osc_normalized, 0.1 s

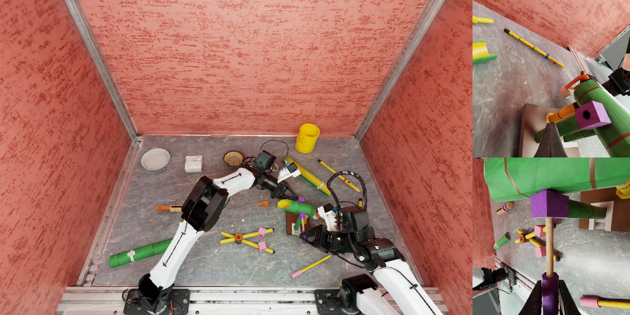R 168 -172 121, 35 65 -67, -6 -70 -71, 14. L 334 -172 91, -40 -86 -31, -81 18 56, 0. Camera -116 61 883, 63 -1 -77, 0 -100 1

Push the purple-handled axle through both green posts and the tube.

[0.000, 0.000, 0.000, 0.000, 0.000, 0.000, 1.00, -0.010, -0.002, -0.007, 0.000, 0.000, 0.000, 1.00]
